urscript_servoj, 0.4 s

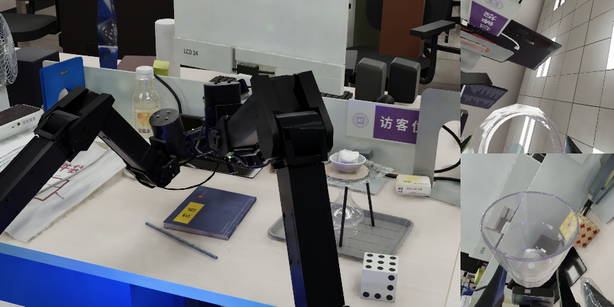R joints 42 117 84 22 39 67, 517 -13 200, 98 1 -19, -16 -50 -85, 87. L joints -18 148 101 69 35 -130, 593 17 164, 57 -78 27, 25 47 85, 64. Camera -749 -468 699, 85 34 -39, 37 -93 0
servoj([0.7270, 2.0496, 1.4660, 0.3906, 0.6805, 1.1674]) # right
rq_move(3) # right
servoj([-0.3162, 2.5789, 1.7638, 1.1972, 0.6080, -2.2684]) # left
rq_move(70) # left

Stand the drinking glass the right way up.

servoj([0.6656, 2.1594, 1.5919, 0.3868, 0.5967, 1.1762]) # right
rq_move(1) # right
rq_move(188) # left
